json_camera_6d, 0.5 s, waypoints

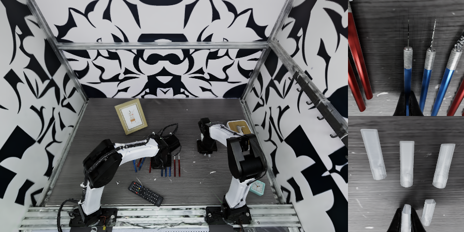R 173 210 947, -2 63 78, 100 0 2, 11. L -64 275 897, -1 62 78, 100 -1 1, 7. Camera 885, 1 -63 -78
{"right": {"position": [0.173, 0.210, 0.947], "rotation": [-0.011, -0.776, 0.630, 1.000, 0.001, 0.018], "gripper": 0.011}, "left": {"position": [-0.064, 0.275, 0.897], "rotation": [-0.015, -0.781, 0.625, 1.000, -0.007, 0.015], "gripper": 0.007}}

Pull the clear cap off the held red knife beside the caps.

{"right": {"position": [0.173, 0.211, 0.947], "rotation": [-0.011, -0.774, 0.633, 1.000, 0.000, 0.018], "gripper": 0.023}, "left": {"position": [-0.065, 0.276, 0.896], "rotation": [-0.014, -0.780, 0.625, 1.000, -0.004, 0.017], "gripper": 0.021}}
